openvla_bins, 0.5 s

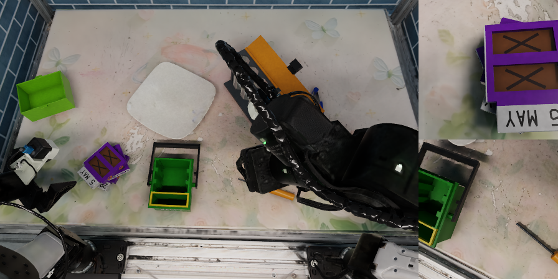R 83 38 495, -34 2 94, 91 -22 34, 54. L -347 74 644, 46 -18 87, 71 67 -23, 86. Camera 709, -3 -38 -93

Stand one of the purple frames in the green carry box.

128 128 128 129 129 128 153 128 128 128 128 128 128 238
